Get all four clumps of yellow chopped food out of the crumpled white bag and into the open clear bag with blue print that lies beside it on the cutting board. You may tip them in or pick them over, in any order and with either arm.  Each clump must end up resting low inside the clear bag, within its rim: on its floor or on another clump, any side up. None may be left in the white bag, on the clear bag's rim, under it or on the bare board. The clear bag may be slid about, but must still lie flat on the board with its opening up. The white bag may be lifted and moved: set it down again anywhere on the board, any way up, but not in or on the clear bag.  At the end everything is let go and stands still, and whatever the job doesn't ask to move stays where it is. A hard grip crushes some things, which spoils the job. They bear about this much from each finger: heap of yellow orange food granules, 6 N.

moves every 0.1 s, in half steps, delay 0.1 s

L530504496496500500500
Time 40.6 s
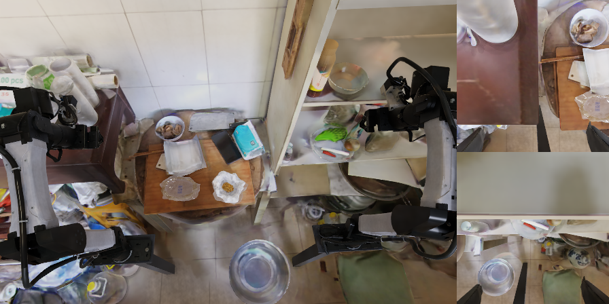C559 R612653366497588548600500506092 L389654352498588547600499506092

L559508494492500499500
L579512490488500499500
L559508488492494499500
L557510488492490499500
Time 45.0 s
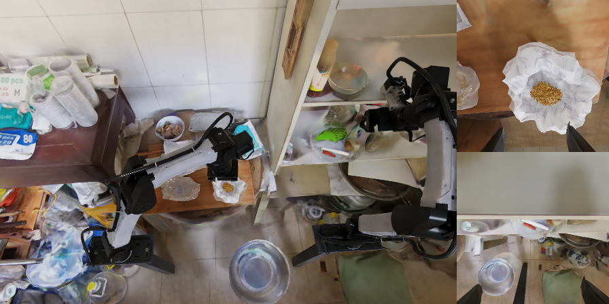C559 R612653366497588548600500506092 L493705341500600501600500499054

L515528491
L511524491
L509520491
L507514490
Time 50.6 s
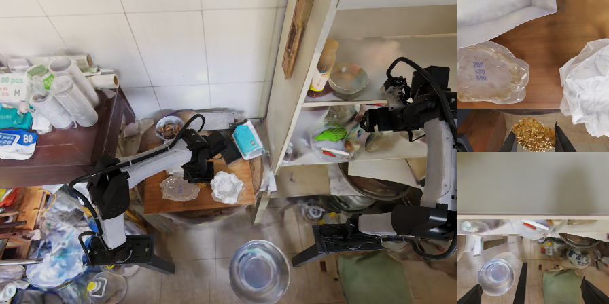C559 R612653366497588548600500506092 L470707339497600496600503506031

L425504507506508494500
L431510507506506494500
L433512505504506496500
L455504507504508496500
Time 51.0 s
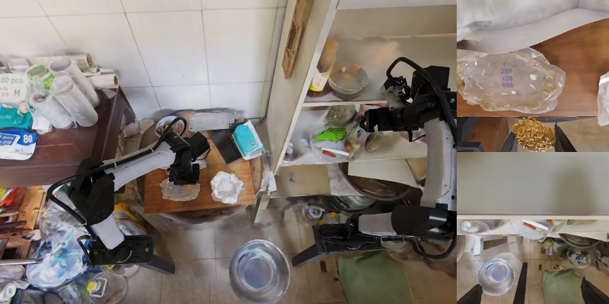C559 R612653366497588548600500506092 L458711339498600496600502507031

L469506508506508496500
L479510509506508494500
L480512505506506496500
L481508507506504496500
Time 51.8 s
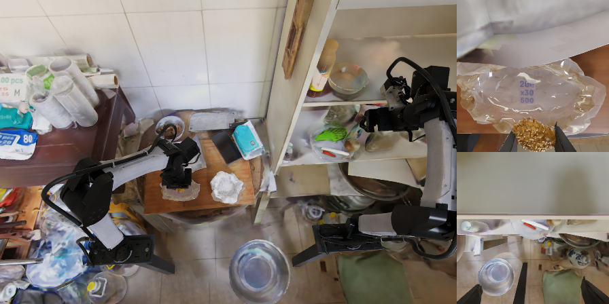C559 R612653366497588548600500506092 L451718339498600496600502505031

L487498509506504496500
L489494509506504496500
L491490509506504496500
L495486510506502496500
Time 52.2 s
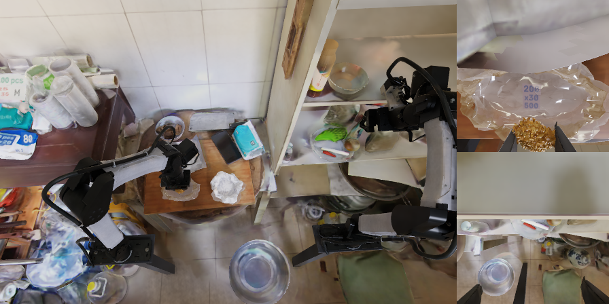C559 R612653366497588548600500506092 L450721339498600496600502505031

L495486510506502496500
L497484510506502496500
L497484510506502496500
L497486508506502496500
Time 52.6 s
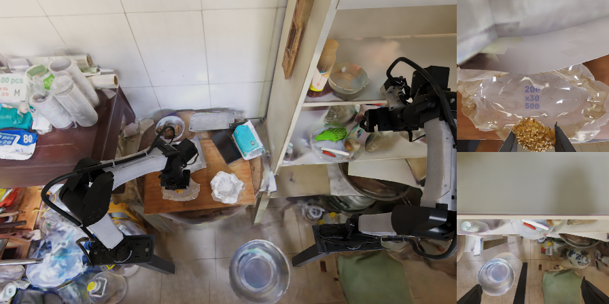C559 R612653366497588548600500506092 L449720339498600496600502504031

L498492506
L498498502
hold
hold
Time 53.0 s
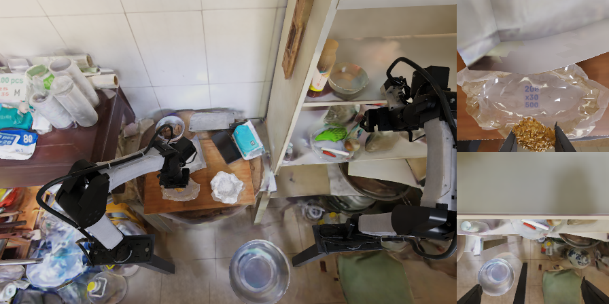C559 R612653366497588548600500506092 L449719340500600498600500504031

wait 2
L498512506
L497522508
L495528508
L494530504
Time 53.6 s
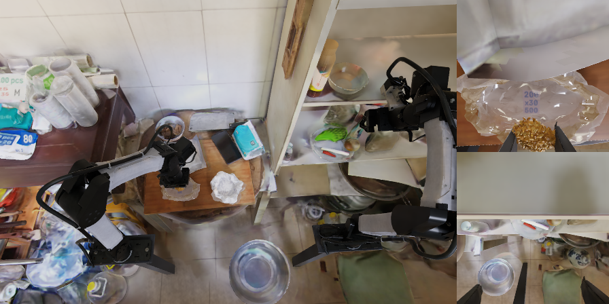C559 R612653366497588548600500506092 L449720341501600501600499504031

L494532502494500504500
L494532500494500506500
L494532498494502506500
L496532500494502504500
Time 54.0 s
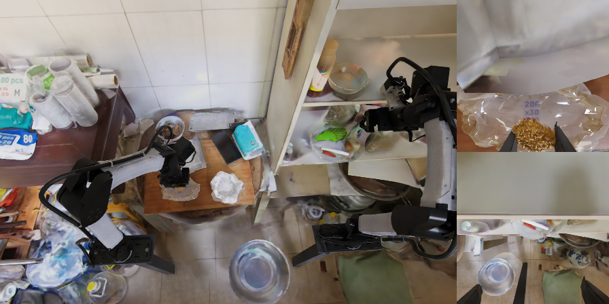C559 R612653366497588548600500506092 L449722342502600501600498504031

L494532500494500504500
L494528498494500504500
L494522494494500504500
L496518494494500504500
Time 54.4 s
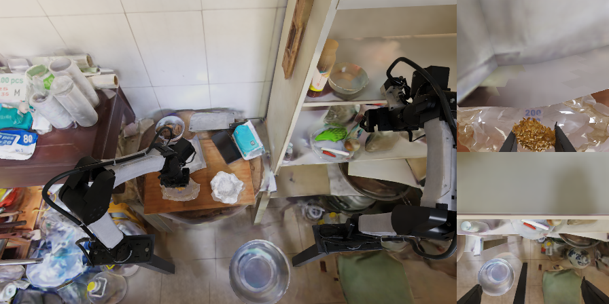C559 R612653366497588548600500506092 L449724343502600502600498504031

L496518494494500504500
L498518494494500504500
L498518494494500504500
L498514496494500504500
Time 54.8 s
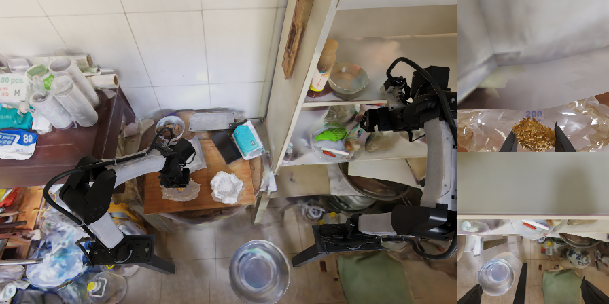C559 R612653366497588548600500506092 L449725343501600501600499504031

L500506498
hold
hold
L502498502
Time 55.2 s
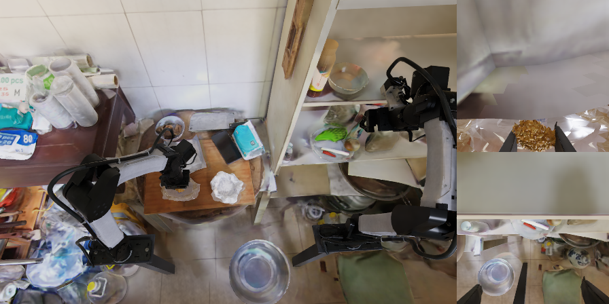C559 R612653366497588548600500506092 L448727342500600499600500504031

L504498502
L504498502
L504498502
L504496504
L504496504
L504496504
L502498502
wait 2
L500498500500500500515
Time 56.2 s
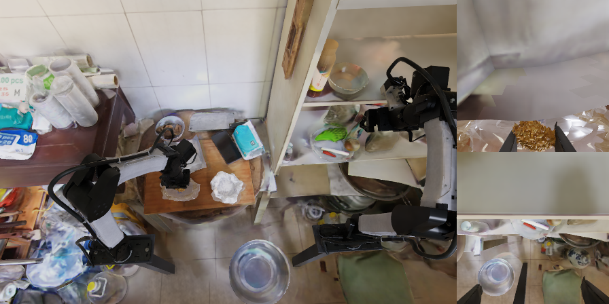C559 R612653366497588548600500506092 L448727343500600499600500504031

L500498500500500500515
L500500500500500500507
hold
hold
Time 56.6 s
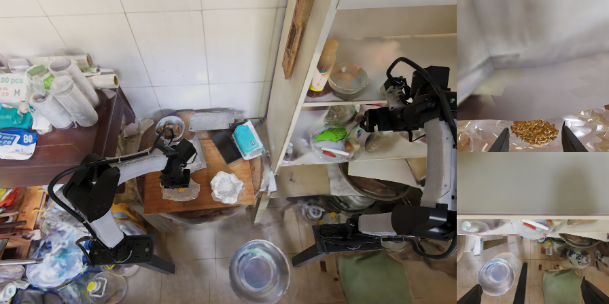C559 R612653366497588548600500506092 L449727343500600499600500504046

hold
L504484504
L509470511
L513440515
L513418513
L509402511
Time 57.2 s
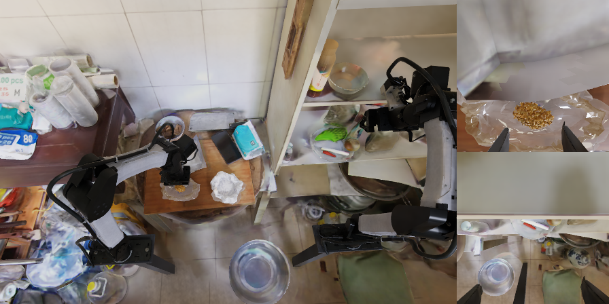C559 R612653366497588548600500506092 L449721343498600496600502504046

L511392511508500495500
L509418511511500493500
L509452509511500493500
L504478502506500494500
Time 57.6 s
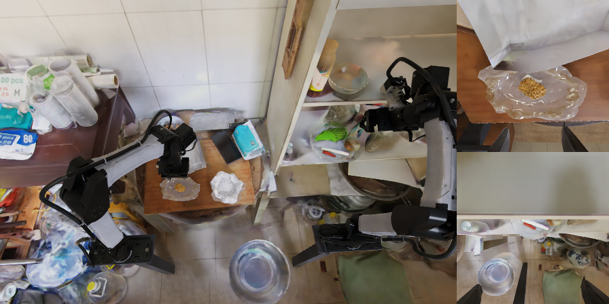C559 R612653366497588548600500506092 L450708345498600497600502504046

L502486498
L502488498
L502488498
L500488500
L500492498
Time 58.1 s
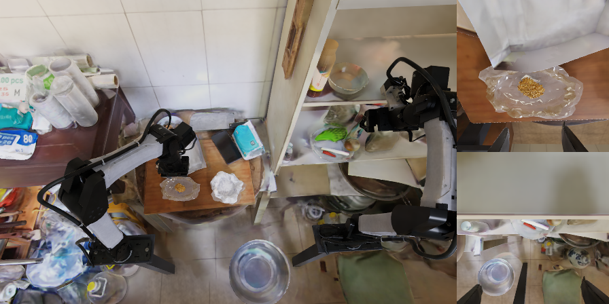C559 R612653366497588548600500506092 L450706345499600498600501504046

hold
hold
hold
hold
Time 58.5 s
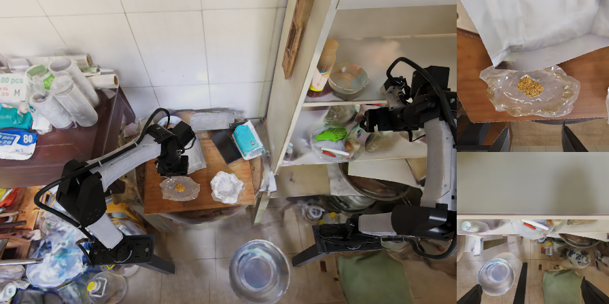C559 R612653366497588548600500506092 L450705345500600500600500504046

hold
hold
hold
hold
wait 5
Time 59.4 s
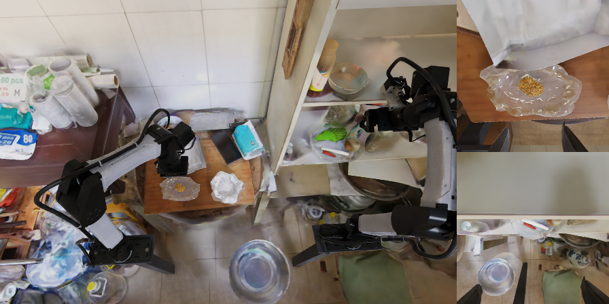C559 R612653366497588548600500506092 L450706345500600499600500504046

hold
hold
hold
hold
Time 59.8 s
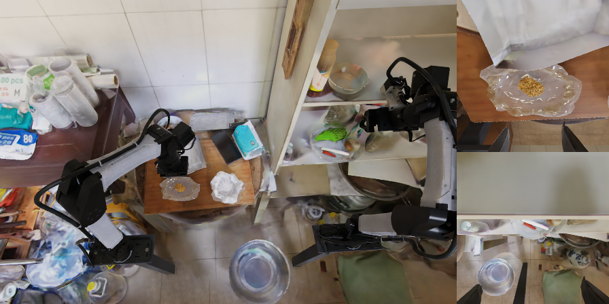C559 R612653366497588548600500506092 L450706345500600499600500504046

hold
hold
hold
hold
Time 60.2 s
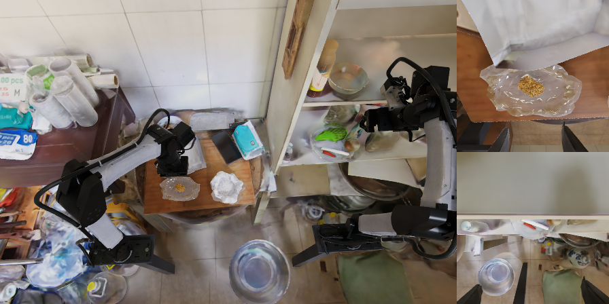C559 R612653366497588548600500506092 L450706345500600499600500504046

hold
hold
hold
hold
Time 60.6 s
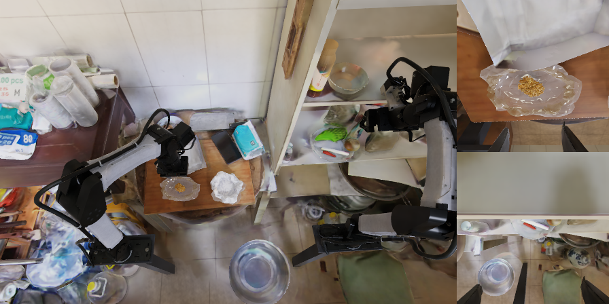C559 R612653366497588548600500506092 L450706345500600499600500504046

done
